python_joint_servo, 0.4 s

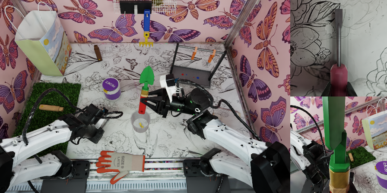R joints 32 65 26 46 -48 25, 207 -31 281, 17 98 8, 93 -13 -35, 20. L joints -38 69 27 -37 -3 -6, 157 187 22, 19 -10 -98, -52 -85 -2, 20. Camera -93 -21 849, 47 -2 -88, -2 -100 2
right.servo_j([0.560, 1.139, 0.449, 0.802, -0.843, 0.443])
right.gripper.move(0.020)
left.servo_j([-0.669, 1.202, 0.471, -0.641, -0.060, -0.102])
left.gripper.move(0.020)

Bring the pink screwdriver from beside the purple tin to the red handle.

right.gripper.move(0.000)
left.servo_j([-0.667, 1.217, 0.456, -0.575, -0.046, -0.121])
left.gripper.move(0.000)
